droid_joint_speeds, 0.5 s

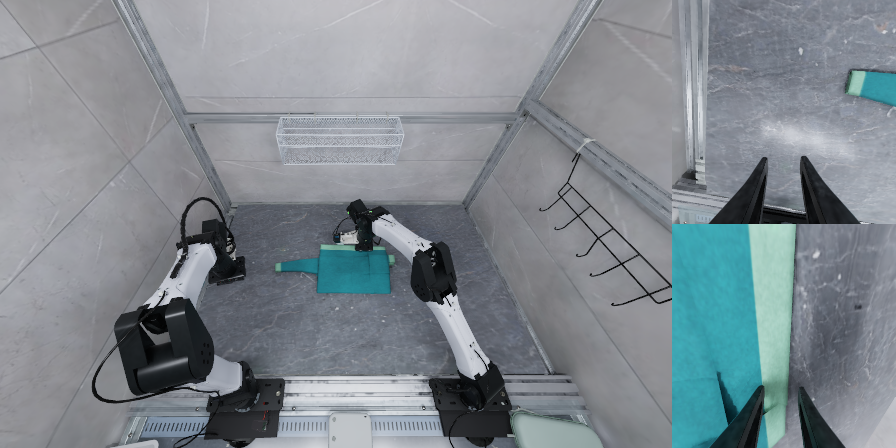R joints 31 148 134 -61 5 -60, 488 -41 23, 25 4 -97, 97 -2 25, 34. L joints 13 90 68 -59 -1 0, 296 383 113, 15 4 -99, 25 -97 0, 33. Camera -47 64 799, 64 0 -77, 0 -100 0

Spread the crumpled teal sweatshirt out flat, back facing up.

[0.00, 0.00, -0.06, 0.07, 0.01, 0.00, 0.64, 0.00, 0.00, 0.00, 0.00, 0.00, 0.00, 0.64]
